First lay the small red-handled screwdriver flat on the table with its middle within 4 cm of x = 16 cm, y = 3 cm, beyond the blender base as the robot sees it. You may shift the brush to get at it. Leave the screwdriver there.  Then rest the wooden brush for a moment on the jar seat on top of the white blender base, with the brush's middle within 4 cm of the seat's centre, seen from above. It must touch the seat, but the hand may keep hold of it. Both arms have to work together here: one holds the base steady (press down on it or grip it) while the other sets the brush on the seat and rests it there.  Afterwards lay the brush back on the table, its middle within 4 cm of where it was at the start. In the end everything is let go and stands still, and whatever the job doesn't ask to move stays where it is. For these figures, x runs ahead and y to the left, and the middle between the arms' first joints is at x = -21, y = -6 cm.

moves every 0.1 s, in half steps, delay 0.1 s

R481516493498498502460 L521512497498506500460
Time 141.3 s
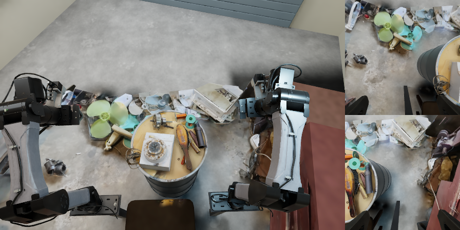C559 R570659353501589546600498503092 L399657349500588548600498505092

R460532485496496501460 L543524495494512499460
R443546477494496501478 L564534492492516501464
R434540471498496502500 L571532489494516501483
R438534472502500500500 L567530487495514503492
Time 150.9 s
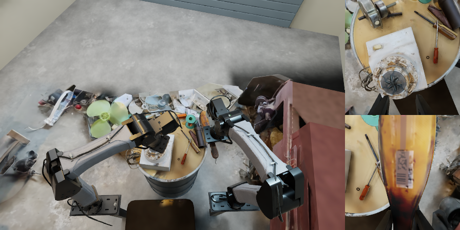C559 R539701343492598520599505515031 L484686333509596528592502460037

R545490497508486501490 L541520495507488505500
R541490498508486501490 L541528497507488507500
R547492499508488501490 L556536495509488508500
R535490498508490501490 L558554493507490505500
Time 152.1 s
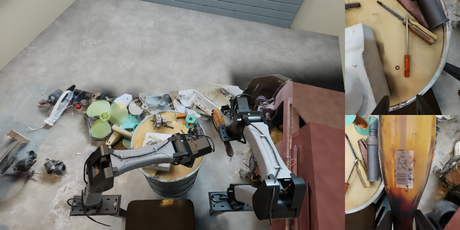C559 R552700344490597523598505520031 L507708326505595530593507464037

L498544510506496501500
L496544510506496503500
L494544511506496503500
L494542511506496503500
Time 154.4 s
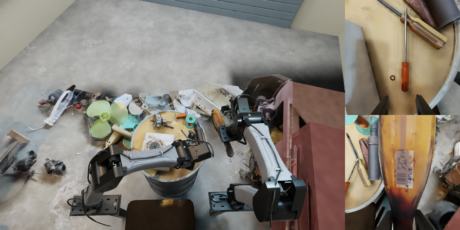C559 R552700344490597523598505520031 L508719327504594533594508466037

L506544511
L504538513
L508526511
L506520513
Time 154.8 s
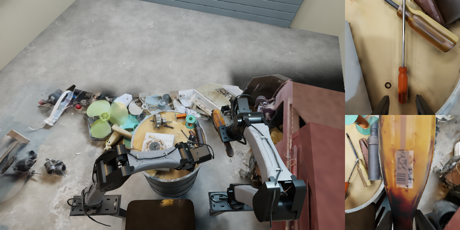C559 R552700344490597523598505520031 L509726328503595532594509467037

L504518513
L502518514
L502520514
L500520512
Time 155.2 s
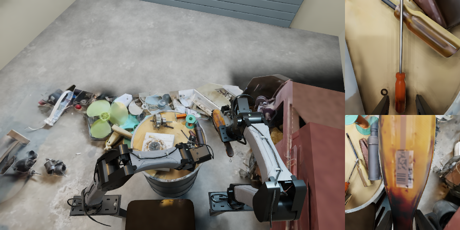C559 R552700344490597523598505520031 L510729329504594533594508468037

L498516510
L499510508
L499506508
L497506506
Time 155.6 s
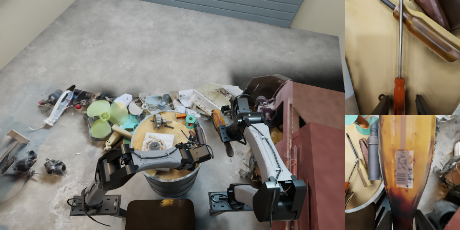C559 R552700344490597523598505520031 L510730329504594533594507468037

L497506506
L495506505
L495506505
L495506503
L496506501
L496506499
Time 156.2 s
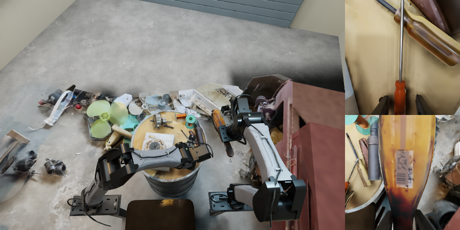C559 R552700344490597523598505520031 L510730330505594533595507468037

L496506499
L496506499497500504464
L496506497497500504464
L496504497497500504486
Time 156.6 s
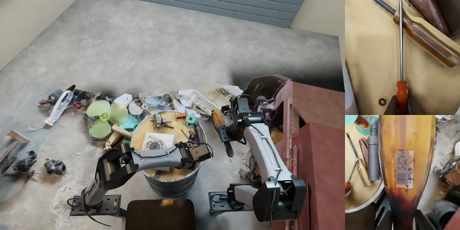C559 R552700344490597523598505520031 L510731331505594534594507468014

L499504496498500502488
L497504495498500502488
L499504496498500502488
L499504496
L499504496
L499504496
L499504496
L499504496
L499504496
L499504496
L499504496
L497480493
L495458491
L493428493
L496400497
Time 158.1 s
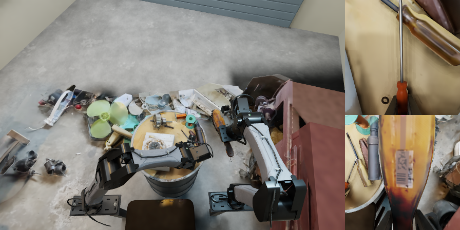C559 R552700344490597523598505520031 L509730330502594533594509468013

L504396501501500494490
L502382502502502490490
L498370502502502490490
L498360502502502488490
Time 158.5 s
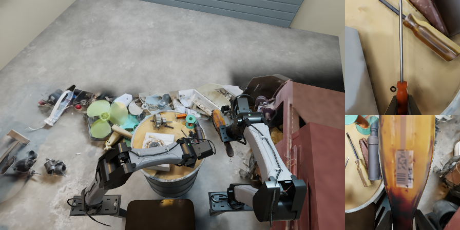C559 R552700344490597523598505520031 L508723331498595531594513468013

L493348505502502486490
L481346507502502486490
L472350508500504486490
L453366513498504488490
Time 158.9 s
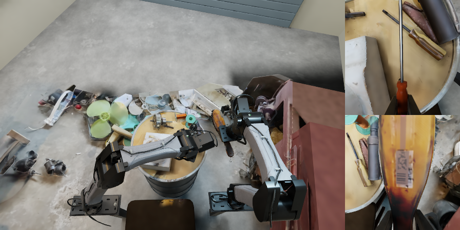C559 R552700344490597523598505520031 L508709333498595532594512468013

L438382518498506488490
L432396521498506488490
L427414525498508486490
L424436522496510487490
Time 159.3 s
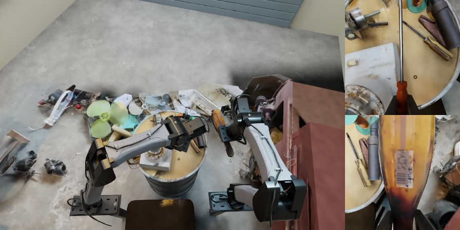C559 R552700344490597523598505520031 L499698340499595530594511468013

L422452522496512487490
L429456525496512485490
L437456528499514482490
L444454532501514480490
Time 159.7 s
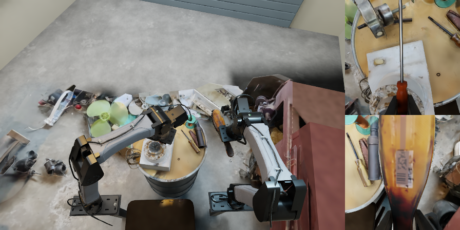C559 R552700344490597523598505520031 L483697345496597524594512467013

R486496496 L446454534504514478490
R471490491500498500490 L446454534505514479490
R461486488502496500490 L446454534505514479490
R456478485 L448458534507516479490
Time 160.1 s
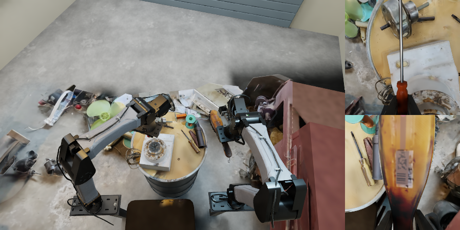C559 R548700343489597522597506522031 L470697352497598519593509465013

R450472482504500499490 L450464536507516479490
R446466481 L452470535507516479490
R447464479505504497490 L463490530509514479490
R449462480507506497490 L474510526511514482490
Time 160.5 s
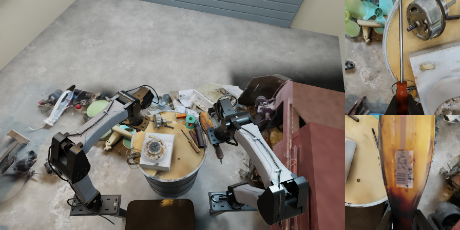C559 R537697340486597520596508527031 L457699358499599515593507463013

R453464480507506497490 L484520522513514482490
R452468482505506497490 L502526523517512481490
R452468482505506495490 L517532523520510479490
R454472486503506494490 L527534521522508479490
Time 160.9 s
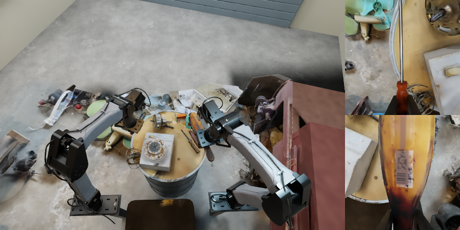C559 R526692336485596522595508531031 L450710359499599511592505460013

R450476486503508494490 L531534523522506479490
R450478486503508494490 L530532527521504481490
R454478486503506494490 L532526527521504481490
R463478492505508495490 L530524527519504483490
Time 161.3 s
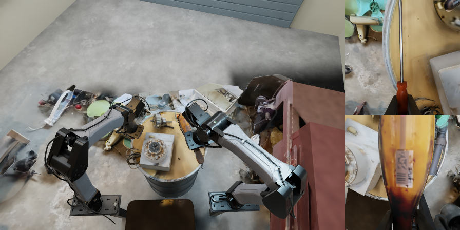C559 R514688332484596521594508534031 L449721358501599513591504459013

R474482498505508493490 L528520525515504484490
R482486499505508493490 L529514523515504484490
R488490502505506493490 L527506521512502486490
R495492503505506493490 L526498516512502486490
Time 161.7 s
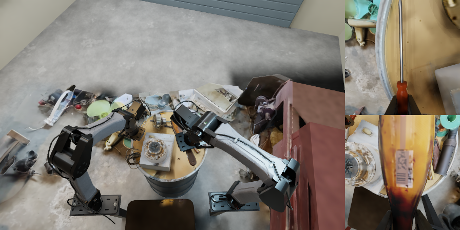C559 R507685330484597521594508534031 L450727359502599515591504458013

R503494507505506493490 L526496516512502486490
R509496509505506495490 L524498514510502485490
R513498510507504495490 L524500512510502487490
R513498510507504495490 L522500512510502487490
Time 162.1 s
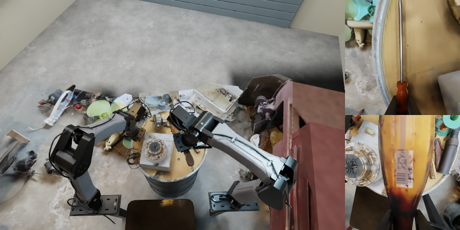C559 R505685329484597520594508533031 L450730360503599516591504458013

R511498510507504495490 L522500512510502487490
R513498510507504495490 L521498509508502489490
R511498510505502495490 L521494507506502489490
R507500505 L519494507506502489490
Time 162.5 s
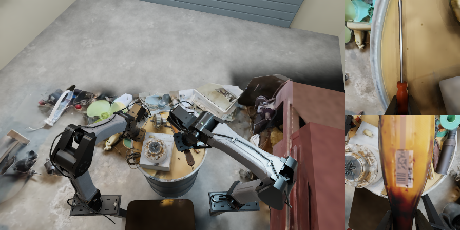C559 R506685330486597522595507532031 L451731360504598517591504458013

R506500503 L519494507506502489490
L519494507506502489490
L519494507506502489490
L521494507506502489490
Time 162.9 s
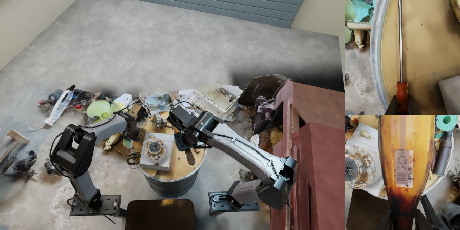C559 R507685330487596523595505531031 L451731360504598517591504458013

L519494507506502489490
L519494507506502489490
L521488507506502489490
L521482507506502489490
L522484512506502489490
L524484516506502489490
L524488514506502489490
L524490514506502489490
L522494514506502489490
L522496514506502489490
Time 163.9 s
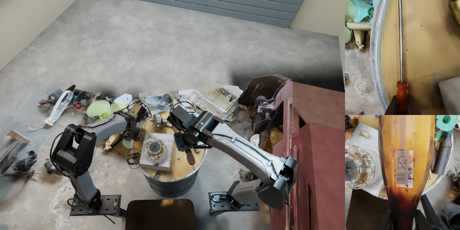C559 R507685330488596523595505531031 L451731361504598517591504458013

L522496512506502489490
L522496514506502489490
L522496514506502489490
L522496514506502489490
L522496512506502489490
L522496512506502489490
L522496514506502489490
L522496512506502489490
L522488512506502489490
L522478514506502489490
L522472514506502489490
L522464514506502489490
L524464514508502489490
L522466514508502489490
L522468514508502489490
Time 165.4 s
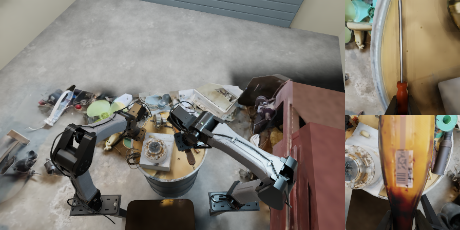C559 R507685330488596523595505532031 L451731361504598517591504458013

L522466514508502489490
L522468514508502489490
L522466514508502487490
L520470511508502489490
L517474509508502491490
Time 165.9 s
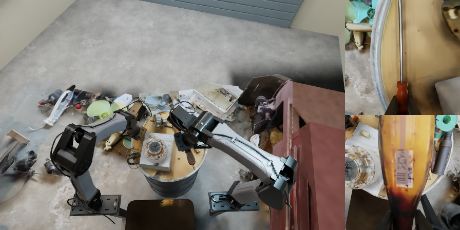C559 R507685330488596523595505532031 L452730362505598517591502458013

L513476508507502493490
L509478508507502495490
L507482507507500497490
L503492505
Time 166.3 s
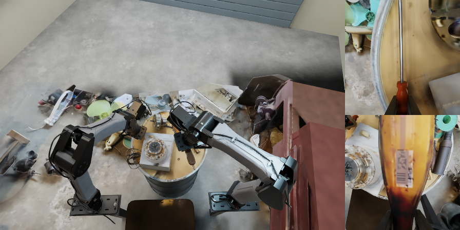C559 R507685330488596523595505532031 L453728362508598519591501458013

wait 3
L498508500
L500514500
L498516500
L498520500
L498526500
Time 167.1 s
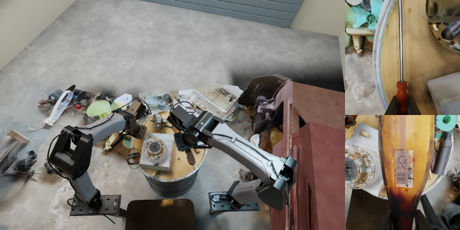C559 R507685330488596523595505532031 L453727363509598520591501458013

L496528497
L497532495
L495534491
L494536489
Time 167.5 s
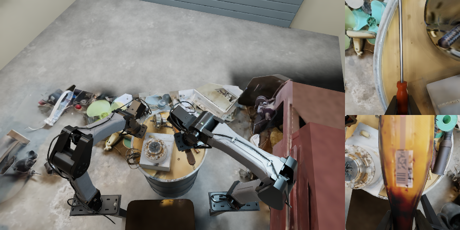C559 R507685330488596523595505532031 L454726364510597522591500458013

L492536487493500503490
L492534487493500503490
L492534489493500503490
L492534489493500503490
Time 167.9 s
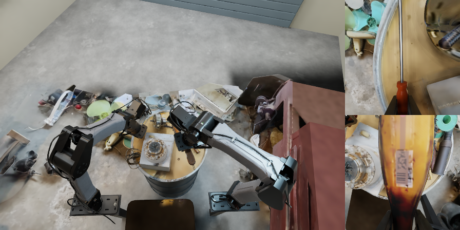C559 R507685330488596523595505532031 L454727364510597522591500458013

L494532487493500503490
L494530487493500503490
L497522493
L498512498
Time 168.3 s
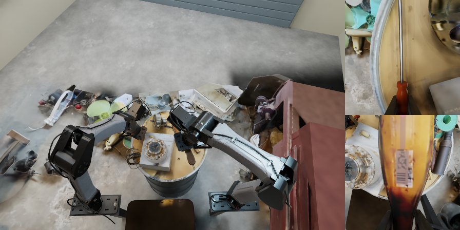C559 R507685330488596523595505532031 L453730363509597520591500458013

L500504500
hold
hold
hold
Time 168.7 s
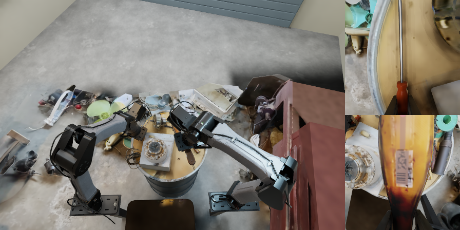C559 R507685330487596523595505532031 L453731363509598520591500458013

L500500498500500500514
L500500498500500500513
L498500498500500500510
hold
hold
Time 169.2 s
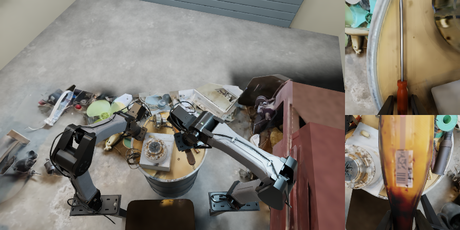C559 R507685330487596523595505532031 L453731363509598520591500458025

hold
L499474496
L497452491
L490416484
L487380480
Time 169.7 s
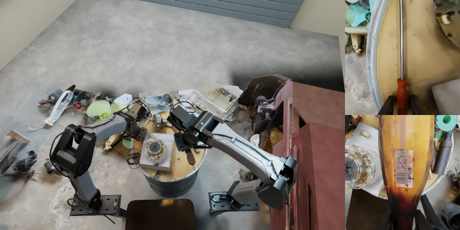C559 R507685330487596523595505532031 L453730361508598519591501458025

L488374486
L490388484
L489432482
L489462482495500503500
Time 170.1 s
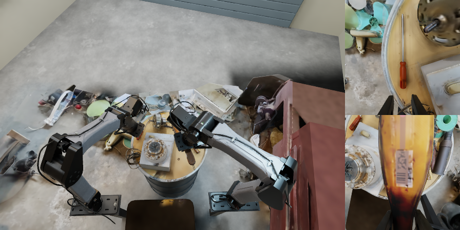C559 R507685330487596523595505532031 L452715361510597522591500458025

L492474487
L495472495
L498472500
L500470502
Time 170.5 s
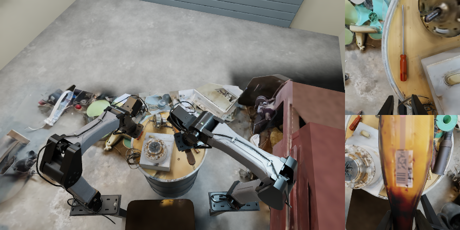C559 R507685330487596523595505532031 L451715358508598519591500458025

L500472502
L500478502
L498488500
hold
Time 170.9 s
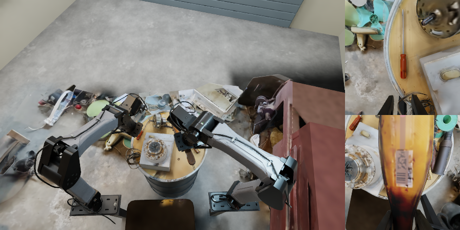C559 R507685330487596523595505532031 L451711359509597520591500458025

hold
hold
hold
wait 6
L499492492496494497475
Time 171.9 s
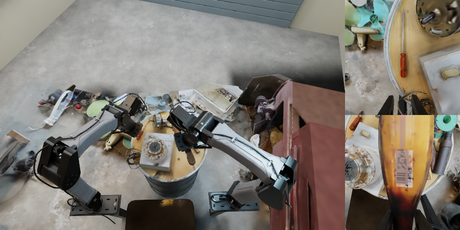C559 R507685330487596523595505532031 L451711358509598520591500458025

L497482479493490493475
L494466461486478486492
L493450442481470479500
L499450431480462472500
